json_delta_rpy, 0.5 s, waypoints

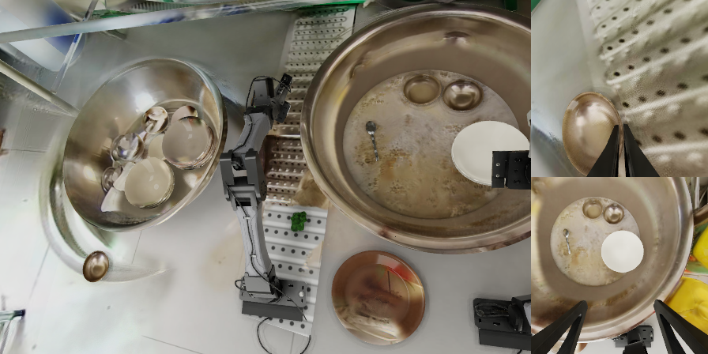R 279 -254 309, 47 -1 -88, -1 -100 0, 92. L 620 352 19, 60 8 -79, -36 -86 -36, 7. Camera 0 8 1059, 30 31 -90, 10 -95 -30

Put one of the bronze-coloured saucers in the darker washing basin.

{"right": {"position": {"x": -0.1, "y": 0.0, "z": 0.1}}, "left": {"position": {"x": -13.0, "y": -9.6, "z": 44.3}, "rotation": {"roll": 0.1, "pitch": 3.2, "yaw": -1.5}, "grip": 0.00}}
